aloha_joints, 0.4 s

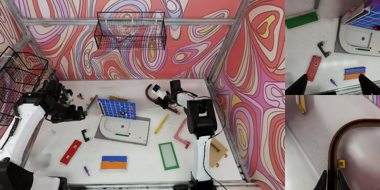R joints 7 128 87 -18 -34 -41, 510 -159 41, 40 60 -70, 83 -55 0, 15. L joints -2 81 80 -73 10 -3, 288 262 210, 26 -19 -95, -1 -98 19, 86. Camera -120 -59 872, 64 -1 -77, -1 -100 0
[-0.033, 1.412, 1.395, -1.280, 0.176, -0.060, 1.00, 0.118, 2.230, 1.527, -0.311, -0.586, -0.707, 0.18]

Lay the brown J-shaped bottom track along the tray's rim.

[-0.033, 1.412, 1.395, -1.280, 0.176, -0.060, 1.00, 0.117, 2.217, 1.531, -0.321, -0.585, -0.710, 0.00]
